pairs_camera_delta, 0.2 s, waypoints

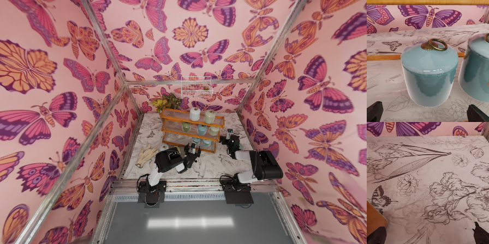R 385 129 938, 7 -41 91, 100 2 -7, 94. L 91 211 898, 31 -60 74, 95 25 -19, 93. Camera 893, -1 -63 -77

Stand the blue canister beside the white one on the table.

R: position x=+0 y=+0 z=+0 | L: position x=+4 y=-1 z=+0 rotation rx=+0.4 ry=+1.0 rz=+0.2 grip=+1
